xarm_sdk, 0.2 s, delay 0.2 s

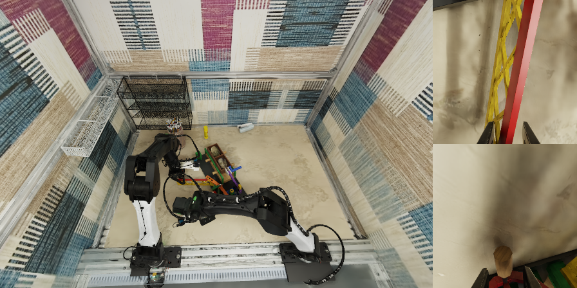R 176 100 46, 33 -10 -94, 88 40 27, 33. L 319 219 69, -32 -26 -91, -93 -9 36, 27. Camera -111 61 889, 62 -2 -78, -3 -100 0
right.set_servo_cartesian([176.0, 99.8, 45.6, 163.9, 12.7, 110.8])
right.set_gripper_position(297)
left.set_servo_cartesian([319.4, 219.4, 68.9, 158.6, -12.4, -79.5])
left.set_gripper_position(244)

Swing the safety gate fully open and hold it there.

right.set_servo_cartesian([180.9, 95.3, 22.7, 164.5, 14.0, 111.9])
right.set_gripper_position(310)
left.set_servo_cartesian([300.0, 213.7, 76.7, 160.4, -13.5, -71.6])
left.set_gripper_position(250)
